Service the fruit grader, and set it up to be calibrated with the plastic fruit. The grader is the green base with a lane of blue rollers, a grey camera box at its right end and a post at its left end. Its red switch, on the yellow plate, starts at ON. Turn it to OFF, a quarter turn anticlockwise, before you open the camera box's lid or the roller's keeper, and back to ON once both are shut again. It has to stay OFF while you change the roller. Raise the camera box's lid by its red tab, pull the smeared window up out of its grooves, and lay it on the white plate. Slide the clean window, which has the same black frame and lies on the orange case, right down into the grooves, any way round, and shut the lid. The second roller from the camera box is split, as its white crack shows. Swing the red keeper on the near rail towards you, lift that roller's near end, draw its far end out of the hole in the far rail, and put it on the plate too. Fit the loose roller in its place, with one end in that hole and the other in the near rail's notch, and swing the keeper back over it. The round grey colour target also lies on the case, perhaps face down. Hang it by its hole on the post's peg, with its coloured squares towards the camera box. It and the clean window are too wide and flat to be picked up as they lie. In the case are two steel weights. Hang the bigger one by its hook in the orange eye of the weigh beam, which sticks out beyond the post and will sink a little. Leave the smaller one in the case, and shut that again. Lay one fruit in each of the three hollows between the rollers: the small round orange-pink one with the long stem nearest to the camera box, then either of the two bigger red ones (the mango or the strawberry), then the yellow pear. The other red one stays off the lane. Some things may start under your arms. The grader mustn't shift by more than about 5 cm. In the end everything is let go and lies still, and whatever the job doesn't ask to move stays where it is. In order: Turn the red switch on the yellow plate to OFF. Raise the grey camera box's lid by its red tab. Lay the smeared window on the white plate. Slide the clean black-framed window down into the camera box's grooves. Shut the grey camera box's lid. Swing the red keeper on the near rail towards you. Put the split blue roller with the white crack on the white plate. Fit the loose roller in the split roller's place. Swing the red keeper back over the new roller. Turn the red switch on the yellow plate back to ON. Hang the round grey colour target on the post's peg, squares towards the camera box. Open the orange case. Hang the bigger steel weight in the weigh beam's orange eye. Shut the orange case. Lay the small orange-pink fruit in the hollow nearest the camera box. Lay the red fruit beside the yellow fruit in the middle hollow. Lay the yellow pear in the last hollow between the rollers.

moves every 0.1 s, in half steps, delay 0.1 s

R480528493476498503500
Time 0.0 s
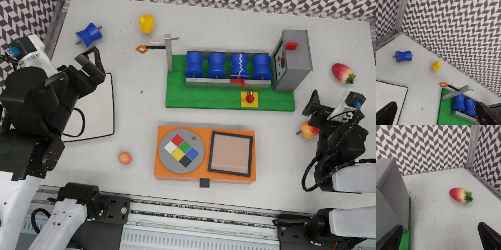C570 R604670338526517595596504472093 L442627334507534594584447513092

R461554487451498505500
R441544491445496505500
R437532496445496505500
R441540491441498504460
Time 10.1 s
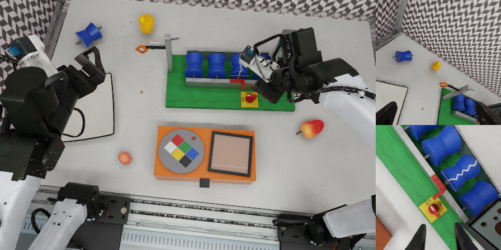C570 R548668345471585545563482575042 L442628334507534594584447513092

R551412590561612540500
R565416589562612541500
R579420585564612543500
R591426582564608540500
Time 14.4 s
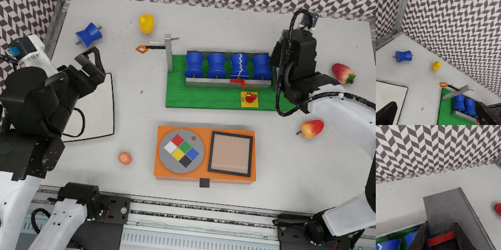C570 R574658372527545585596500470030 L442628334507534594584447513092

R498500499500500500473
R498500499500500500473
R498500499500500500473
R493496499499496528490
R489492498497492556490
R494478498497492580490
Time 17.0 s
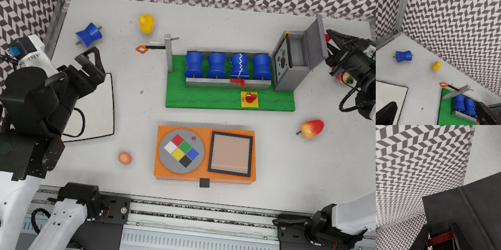C570 R592650372451517585482594471028 L442628334507534594584447513092

R508504499
R508504499503502497519
R508504499503502497519
R508504499502502494517
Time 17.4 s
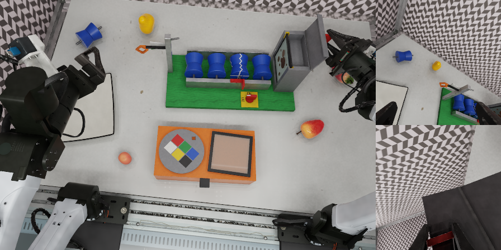C570 R593650372451516586481594472037 L442628334507534594584447513092

R496508499
R487512499494498500500
R490512499493498502500
R493512499492500503500
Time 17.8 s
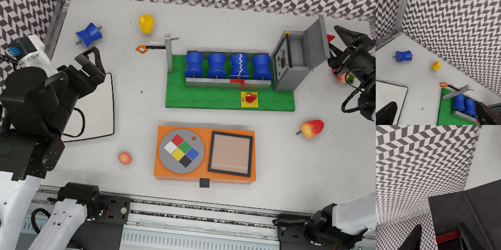C570 R595649372453514587484596476045 L442628334507534594584447513092

R493512499492500503500
R493510499495500503500
R497508500
R500504500
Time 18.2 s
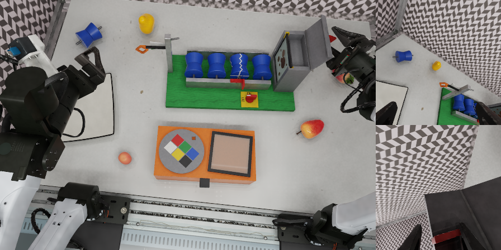C570 R594650372452515586483595474045 L442628334507534594584447513092

hold
hold
R517512478495498503500
R532522454490494505500
R539522441487492494500
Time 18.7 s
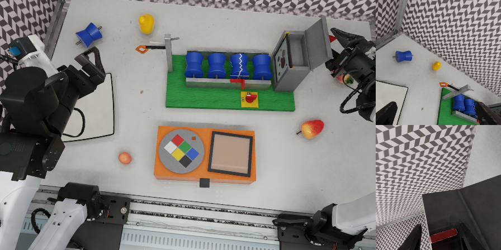C570 R595652371451517586482594472046 L442628334507534594584447513092

R541508435487490481500
R502472449489478458500
R471434467493468438500
R459404486501462423480
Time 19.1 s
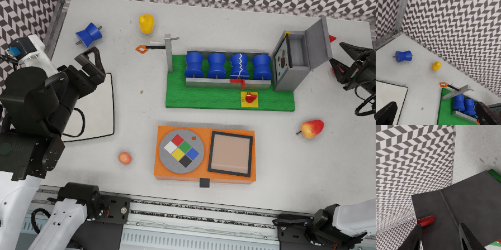C570 R601655364452529583491592462046 L442628334507534594584447513092

R452404488501460416480
R449438482494464415489
R451464481490468414500
R445492484489470413500
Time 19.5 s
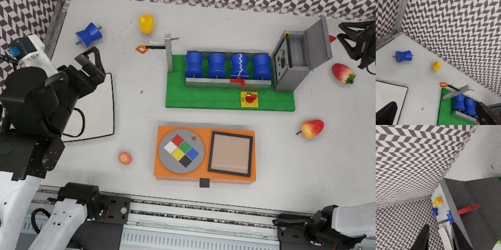C570 R593637367452545575535589469027 L442628334507534594584447513092

R444516488487472412500
R454546492486472413500
R467558495487474412500
R484562500491476413500
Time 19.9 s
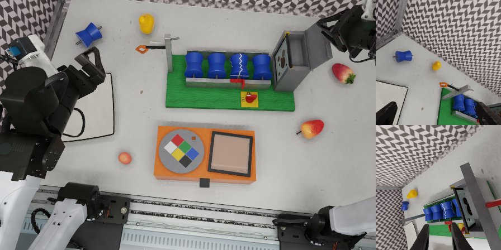C570 R581637367462566566572565476027 L442628334507534594584447513092

R492560503495474411500
R493560505497474415500
R492560506499474416500
R493554505498476429500
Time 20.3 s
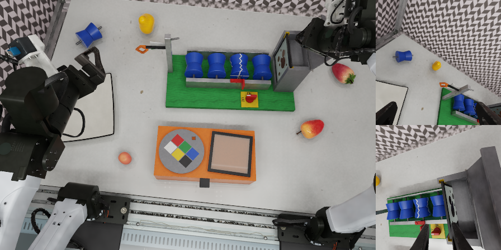C570 R574649367482580557594530487027 L442628334507534594584447513092

R496554502496480441500
R509536502497488460500
R514518505500496476500
R516500506503500487500
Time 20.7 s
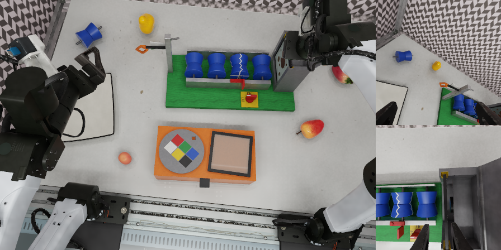C570 R571658366497585553600504498027 L442628334507534594584447513092

R513492506505500491500
R509494505504500495500
R506494505
R503494505
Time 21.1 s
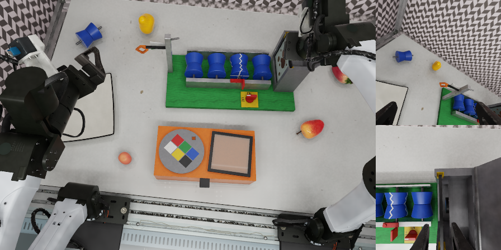C570 R573658366501585553600500499027 L442628334507534594584447513092

R502494504
R503496503
R502496501
hold
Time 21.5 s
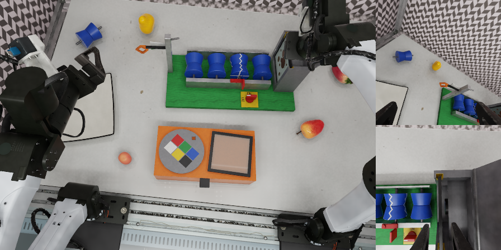C570 R573658366501584554600500499027 L442628334507534594584447513092

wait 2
R503510508503500500500
R504524517506502500500
R504538520
R503546521
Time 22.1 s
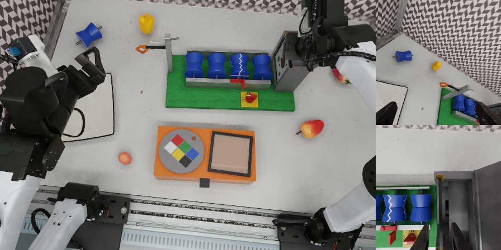C570 R573659367501584555600500499027 L442628334507534594584447513092

R503552518
R504558514498500499500
R504542511
R505522512
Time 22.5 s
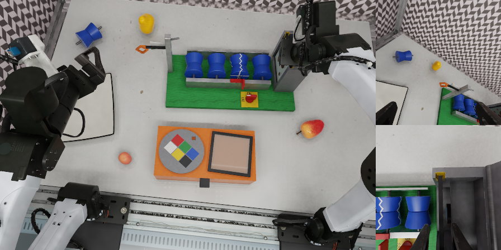C570 R573667368501584555600499499027 L442628334507534594584447513092

R505508510
R506506505
R506506502
R506508502
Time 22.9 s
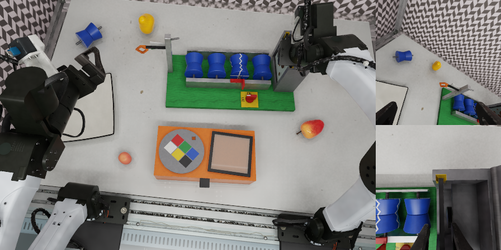C570 R573668369501583556600499499027 L442628334507534594584447513092

R504508501
R502508501
R500506500497500500474
R500504500497500500474
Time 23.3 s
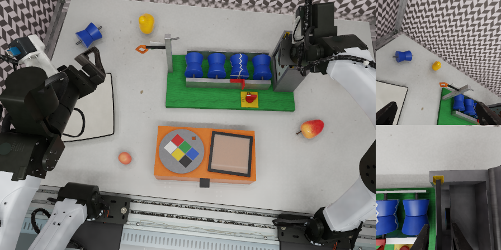C570 R573668370502583556600499499018 L442628334507534594584447513092

R500504500497500500491
hold
hold
hold
hold
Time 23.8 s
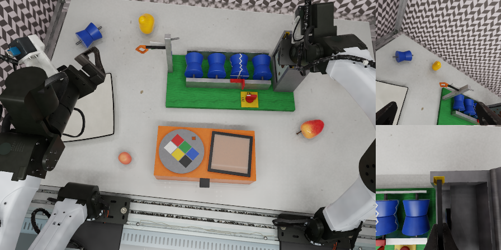C570 R573668370501583555600499499005 L442628334507534594584447513092

hold
hold
hold
hold
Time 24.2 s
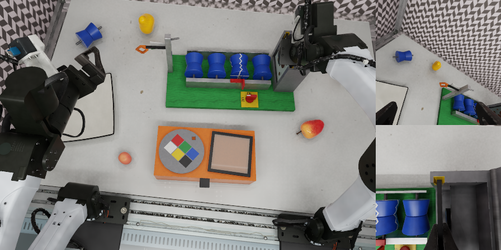C570 R573668370501583555600499499005 L442628334507534594584447513092

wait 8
R502490491497500500496 L500490497502514513500
R502476486494500500496 L498480493505530528500
R503456481493500499496 L491468492507536538500
R503438479493500499496 L491454489510540540500
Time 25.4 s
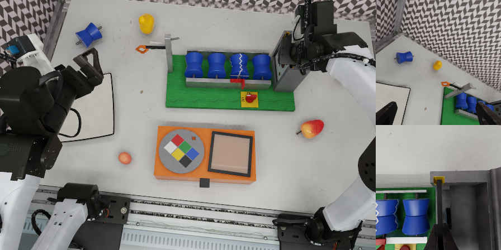C570 R573668370502584554600499499005 L440628333508535593587452510092

R504404477 L495444490511544542500
R504380477 L495448490511544542500
R503368479 L498454490510546540500
R504366480 L501458487510546540500
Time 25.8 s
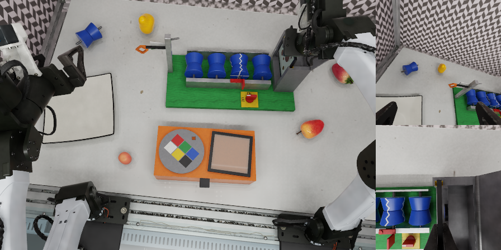C570 R573657370501586552600499499005 L434620333514533593595469497092

R499376489504500498496 L499456486510546540500
R493386496508498499496 L499456486510544540500
R494420495508498499496 L494454489511538536500
R494444495508498499496 L488454492509532532500
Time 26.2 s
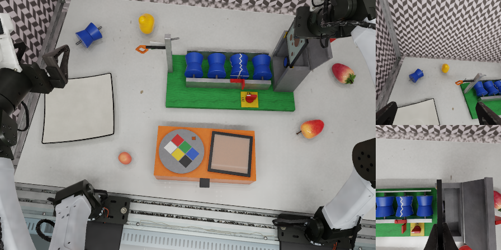C570 R573641370501586551600499498005 L429614332521533592598488482092

R462464488512500508496 L499468492506524521500
R432472486512502516496 L511480491504520511500
R395480477514502523496 L519494490502516504500
R360480463515498532496 L518494492502512501500
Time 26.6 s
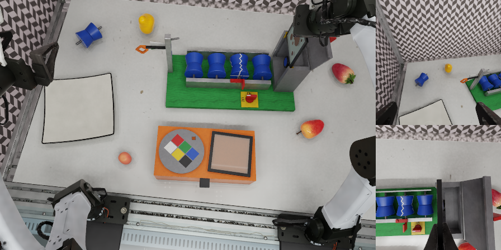C570 R573641370504586551600497497005 L426611333526534590596498473092

R325486451511496545496 L514490493502508501500
R291498442507492559496 L511492494503506500500
R256508433501486575496 L508490494
R221518424495478588496 L505492497
